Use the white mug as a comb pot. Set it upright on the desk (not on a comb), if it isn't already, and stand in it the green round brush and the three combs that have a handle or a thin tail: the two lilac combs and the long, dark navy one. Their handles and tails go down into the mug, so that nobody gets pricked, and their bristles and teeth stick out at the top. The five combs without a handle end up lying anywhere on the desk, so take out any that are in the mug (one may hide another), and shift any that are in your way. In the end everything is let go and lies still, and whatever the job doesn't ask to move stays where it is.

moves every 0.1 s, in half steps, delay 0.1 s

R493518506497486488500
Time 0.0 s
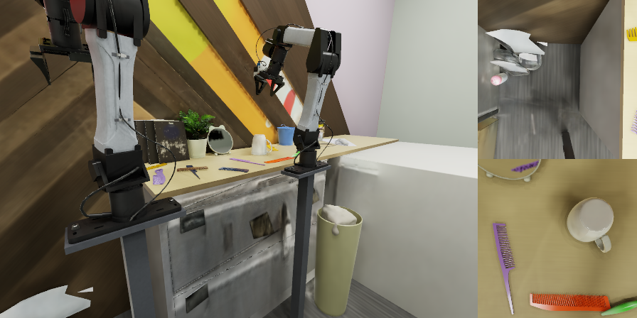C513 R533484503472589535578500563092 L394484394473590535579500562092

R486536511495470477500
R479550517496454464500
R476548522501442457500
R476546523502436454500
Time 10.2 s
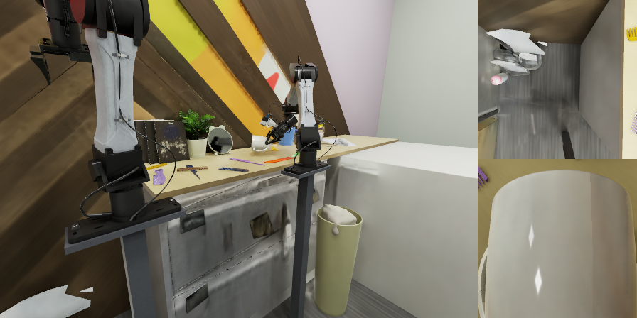C513 R537544524424565496503510599074 L394484394473590535579500562092

R488486501499502513490
R492492500498502509490
R496496501
hold
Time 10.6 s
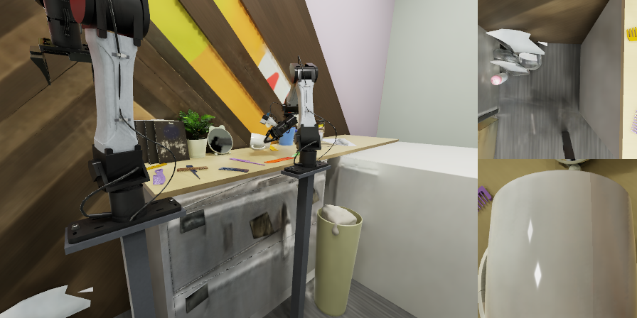C513 R535542525420561496504512599074 L394484394473590535579500562092

hold
hold
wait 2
R500526500
R500552500
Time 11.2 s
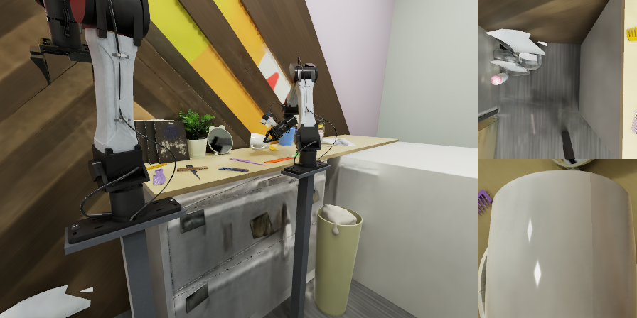C513 R535542525420560496504512599074 L394484394473590535579500562092

R501562496
R500558492
R501532494
R502518498
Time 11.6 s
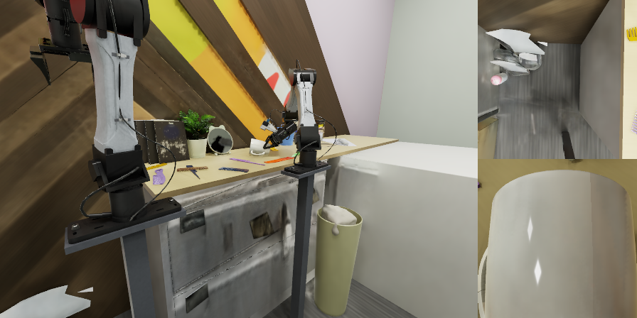C513 R534550525419559497504512599074 L394484394473590535579500562092

R503518493499498494519
R503518493499498494519
R503518493499498494516
R507520492498498492500
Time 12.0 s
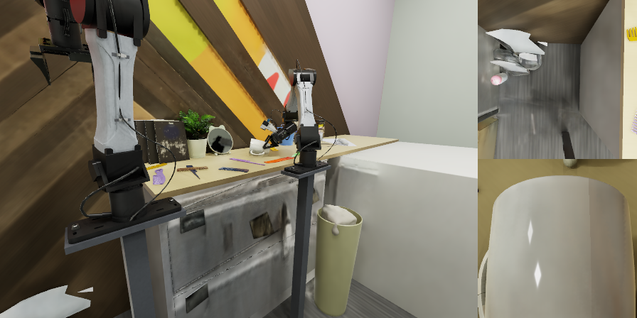C513 R534550525418557497505511599091 L394484394473590535579500562092

R507520492498498492500
R507518494498498492500
R505512497501498494500
R504508499
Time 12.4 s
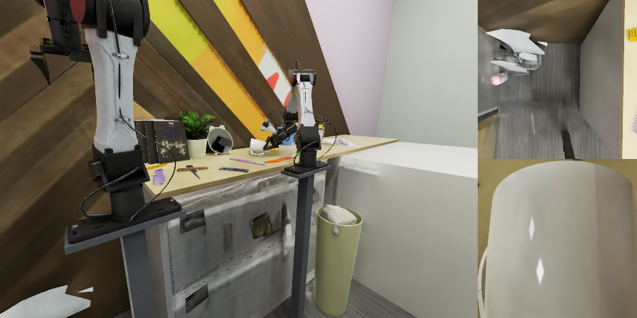C513 R534552525419558496505512599091 L394484394473590535579500562092

R502504500
hold
hold
hold
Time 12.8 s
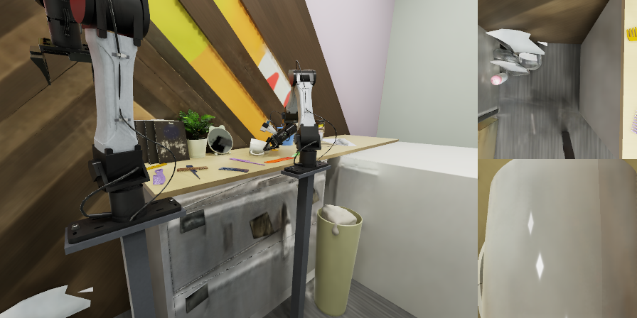C513 R535552525420560496504512599091 L394484394473590535579500562092

hold
R496488501501500484500
R494476501501500465500
R491462504502500444500
